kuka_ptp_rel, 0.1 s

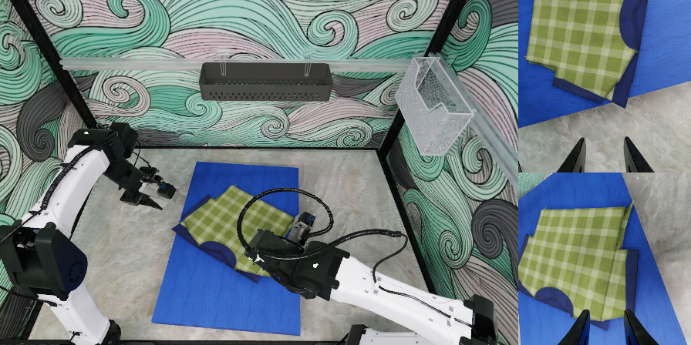R joints 62 68 61 -57 30 81, 198 -108 209, 62 10 -78, -31 -88 -36, 33. L joints -5 103 104 -87 26 107, 333 202 225, 2 -44 -90, -92 35 -19, 35. Camera -117 -55 885, 64 0 -77, 0 -100 1

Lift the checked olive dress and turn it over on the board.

R: PTP_REL {A1 -0.53, A2 -0.12, A3 0.08, A4 -0.05, A5 -1.52, A6 -4.25}
R: GRIP(33.8)
L: PTP_REL {A1 -0.29, A2 0.32, A3 0.16, A4 -0.12, A5 -0.05, A6 0.29}
L: GRIP(34.1)
